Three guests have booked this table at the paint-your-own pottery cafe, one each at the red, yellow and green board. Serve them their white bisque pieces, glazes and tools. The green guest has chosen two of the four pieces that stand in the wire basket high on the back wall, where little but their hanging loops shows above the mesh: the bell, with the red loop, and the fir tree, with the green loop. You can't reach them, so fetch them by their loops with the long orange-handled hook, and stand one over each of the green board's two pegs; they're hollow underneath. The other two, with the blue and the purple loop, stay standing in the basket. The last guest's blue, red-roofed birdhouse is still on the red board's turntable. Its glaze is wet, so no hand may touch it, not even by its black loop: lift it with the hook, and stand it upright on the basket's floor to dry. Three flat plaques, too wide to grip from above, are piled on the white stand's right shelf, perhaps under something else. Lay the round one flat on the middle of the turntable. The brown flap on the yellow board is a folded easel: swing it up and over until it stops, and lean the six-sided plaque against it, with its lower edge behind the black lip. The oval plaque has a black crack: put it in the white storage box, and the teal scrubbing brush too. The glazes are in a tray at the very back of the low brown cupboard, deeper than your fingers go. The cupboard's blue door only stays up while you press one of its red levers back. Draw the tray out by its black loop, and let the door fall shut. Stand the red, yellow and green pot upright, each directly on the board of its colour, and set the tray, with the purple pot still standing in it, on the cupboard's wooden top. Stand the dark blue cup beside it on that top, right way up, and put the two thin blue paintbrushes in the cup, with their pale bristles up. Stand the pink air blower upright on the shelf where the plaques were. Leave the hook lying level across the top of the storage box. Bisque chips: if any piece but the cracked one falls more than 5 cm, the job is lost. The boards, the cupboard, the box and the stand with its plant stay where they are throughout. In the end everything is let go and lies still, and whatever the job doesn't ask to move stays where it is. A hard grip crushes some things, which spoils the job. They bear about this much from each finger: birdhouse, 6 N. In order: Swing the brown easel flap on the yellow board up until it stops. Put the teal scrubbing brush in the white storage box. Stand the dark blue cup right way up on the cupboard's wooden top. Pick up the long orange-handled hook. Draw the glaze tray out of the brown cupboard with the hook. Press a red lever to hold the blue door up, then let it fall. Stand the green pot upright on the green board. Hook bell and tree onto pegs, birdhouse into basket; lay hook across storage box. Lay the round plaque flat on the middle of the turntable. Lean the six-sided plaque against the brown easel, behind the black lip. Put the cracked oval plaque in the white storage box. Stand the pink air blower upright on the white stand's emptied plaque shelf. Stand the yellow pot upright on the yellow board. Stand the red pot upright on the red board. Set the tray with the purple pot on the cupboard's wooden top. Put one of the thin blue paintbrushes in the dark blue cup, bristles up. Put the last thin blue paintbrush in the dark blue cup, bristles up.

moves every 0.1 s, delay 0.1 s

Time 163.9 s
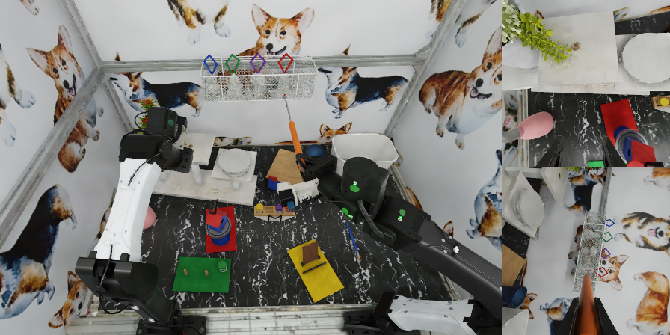C549 R527616360448513584487401507016 L442642380500581559598512485036

R507455512511489511490 L496504509
R503466515508490509490 L496505508500500500500
R500476516505490507490 L498505507
R498479511504491507490 L499504505
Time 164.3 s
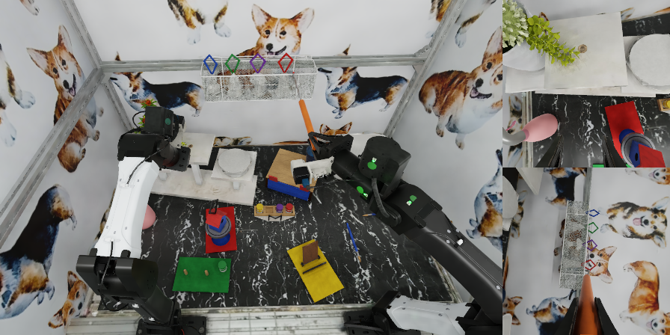C549 R533607369446504584495400502016 L440642381498580560598513485036

R499482509502492506490 L500505504
R498483505501492506490 L501505504
R497484504501493506490 L502506503
R498488504500494505490 L503506503
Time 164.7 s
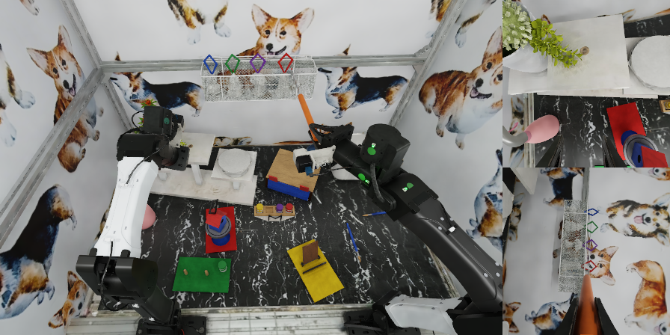C549 R535606376444504583499400504016 L439642382498580560598514485036

R497491503500494504490 L503506503
R496491503500494504490 L503506502
R496491500501494503490 L502505501
R496492499501495503490 L502504500
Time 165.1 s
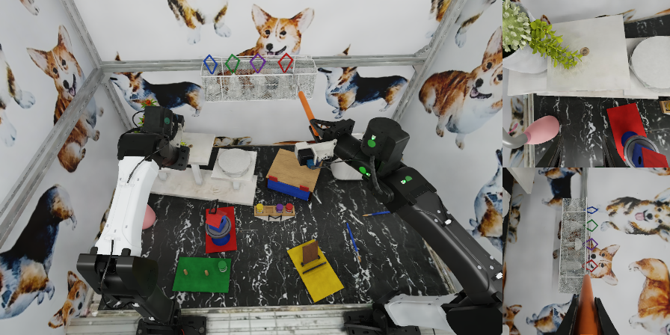C549 R535606379443505582500400506016 L439642382498580560598514485036

R497493499501496502490 L501503500
R497494500501496502490 L501503500
R497494499501496502490 L501502499
R497494497501496502490
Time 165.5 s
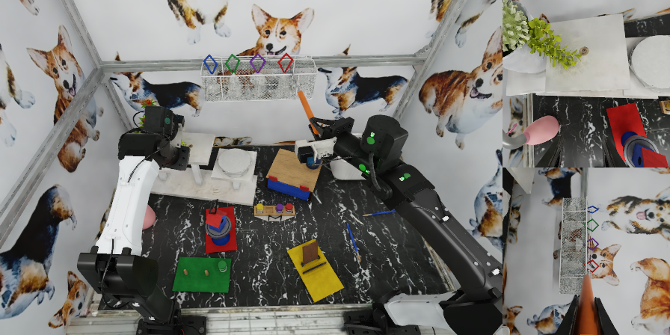C549 R536606380443505582501400507016 L439643383498580560598514485036

R496493495501496502490
R496493495501496502490
R496493495501496502490
R496493495502496501490
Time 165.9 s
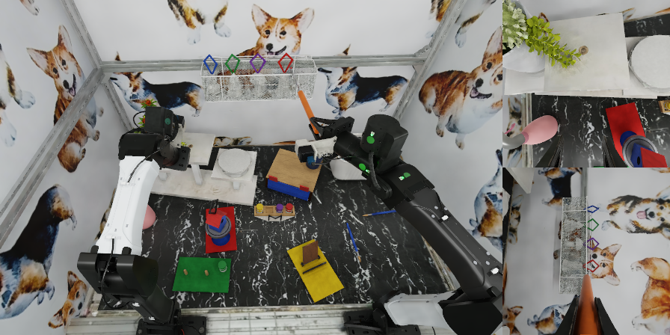C549 R536606380443505582501400507016 L439643382498580560598513485036

R497494495502496501490
R498495496502497501490
R499495497
R499495498
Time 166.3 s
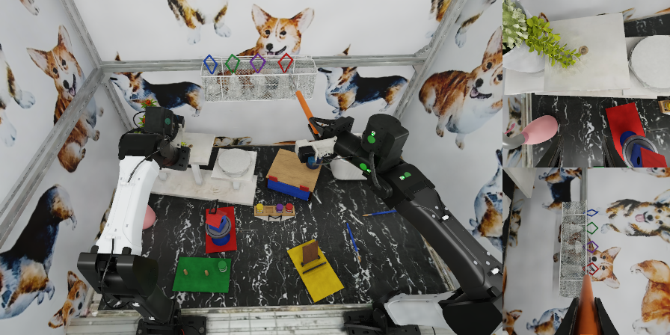C549 R535606380440505580502400507016 L439643382498580560598513485036

R500496498
R501496499
R501496499
R502496499
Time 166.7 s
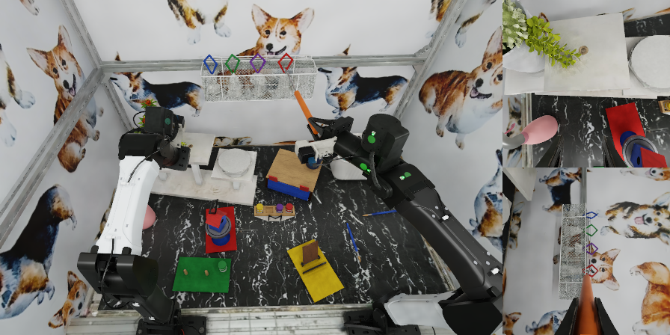C549 R534606379439504579502400507016 L439643382498580560598513485036

R502497500
R502498500
R502498500
hold
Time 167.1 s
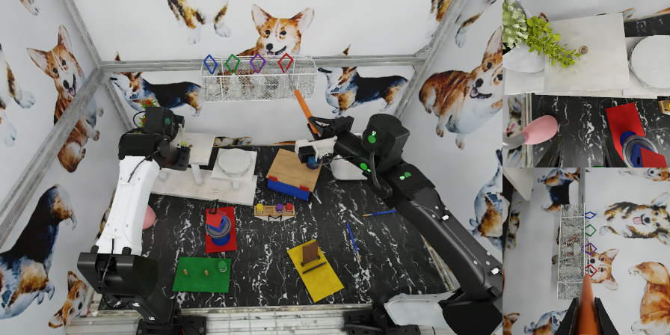C549 R534605379439503579502400506016 L439643382498580560598513485036

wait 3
R499498503
R497497507
R496497513
R494499520
R493506526
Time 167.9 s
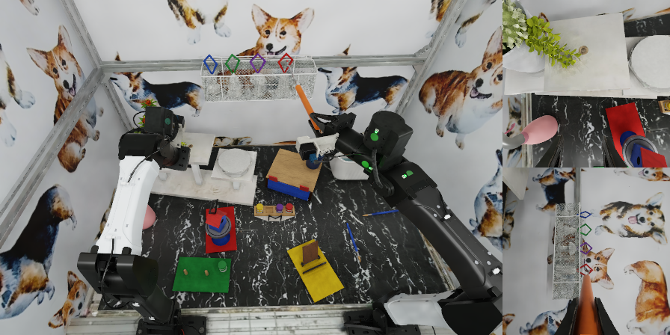C549 R535602380440501580504400504016 L439643382498580560598513485036

R492510528
R493512526497499498490
R494512524496499497490
R495502516496499497490
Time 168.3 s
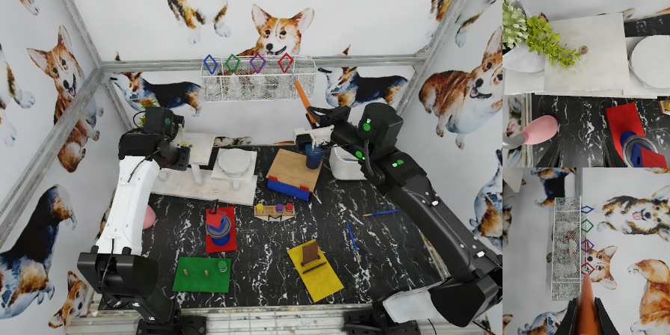C549 R534603388441503581503400505016 L439643382498580559598513485036

R495493509497499498490
R495489503497499498490
R495490502496499497490
R494493503496499497490
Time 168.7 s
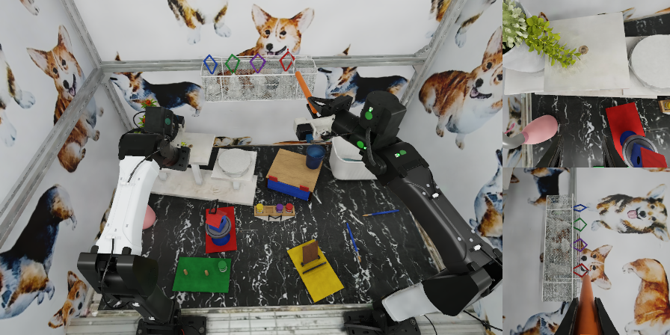C549 R534596389441501581504400504016 L439643382498580559598513485036

R495492505498499497490
R495489502500500497490
R495483501501500497490
R494476498503500497490
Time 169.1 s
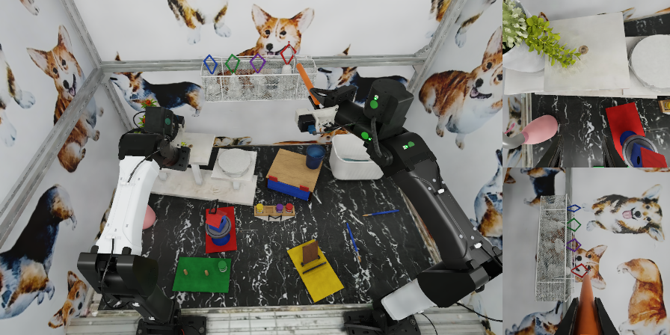C549 R535590389441501581503400504016 L439643382498580559598513485036

R493471497504499497490
R494470493504499498490
R496472491504499498490
R495484481502498498490
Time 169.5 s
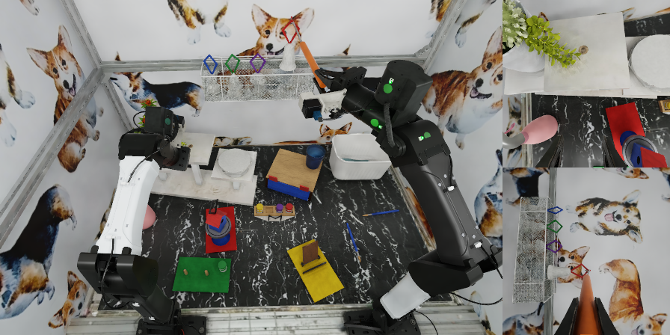C549 R535575386441494580505400496016 L439643382498580559598513485036

R493493473500497497490
R492500466498496497490
R496500472499497497490
R498499467500496498490
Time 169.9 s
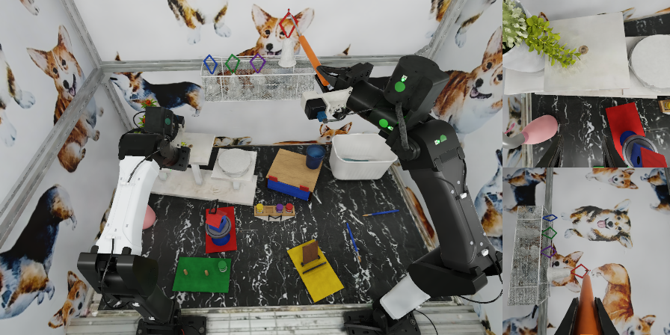C549 R533570377438493578505400495016 L439643382498580559598513485036

R496503464500495498490
R492508465499494497490
R491510463500494497490
R492510462500494498490
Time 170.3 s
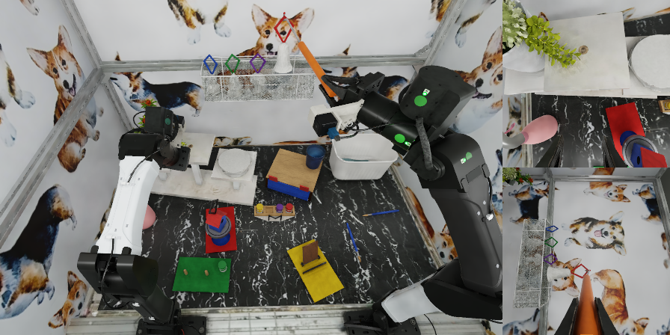C549 R533569365434492574506400495016 L439643382498580559598513485036

R492510468501495498490
R493509467501494499490
R493511467501494499490
R492512472501495499490
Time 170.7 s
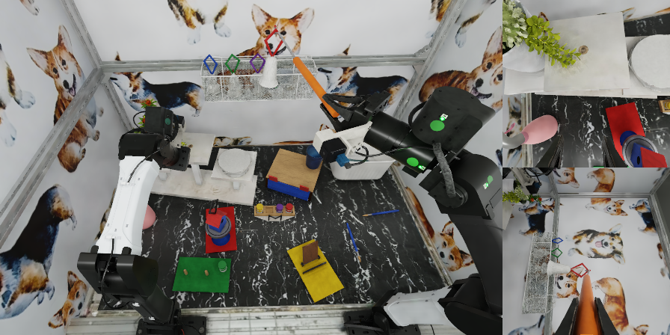C549 R531572352428494569506400497016 L439643382498580559598513485036

R493511470502494499490
R493512469502494500490
R493511474502495500490
R493512472503494500490
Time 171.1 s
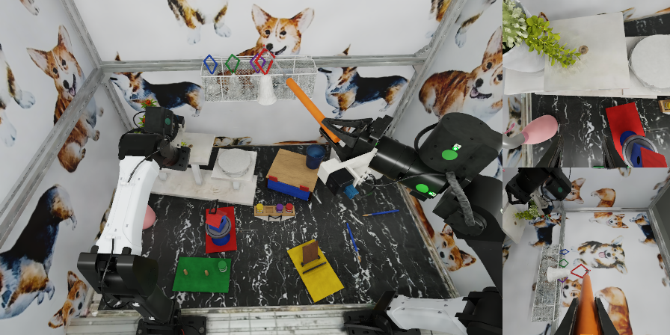C549 R530576340422495563505400498016 L439643382498580559598513485036

R493512471503494500490
R492512476503495500490
R493512475503494500490
R493513474503494501490
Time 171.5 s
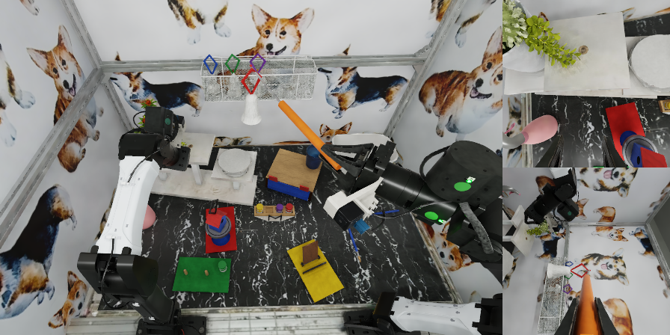C549 R528581328417495555505400498016 L439643382498580559598513485036

R493512479502495501490
R492514476502494501490
R492515475502494501490
R491514479502495501490
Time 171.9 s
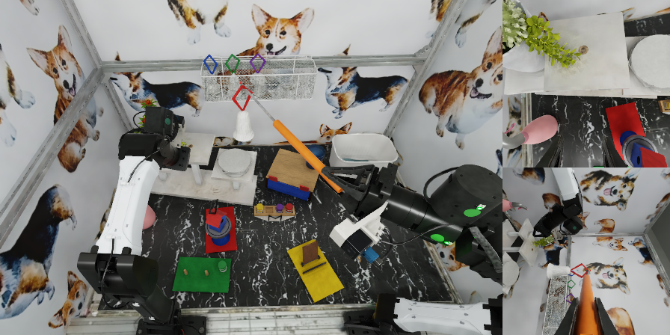C549 R527586319412494548506400499016 L439643382498580559598513485036

R491515478502495501490
R491515477503494502490
R491513481503495502490
R491515480503495502490
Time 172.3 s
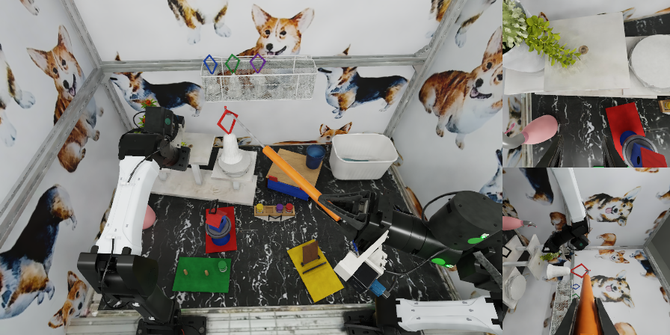C549 R525592309408494538506400499016 L439643382498580559598513485036

R490515476502494503490
R490513479502494502490
R489515479502494502490
R488515477502494504490
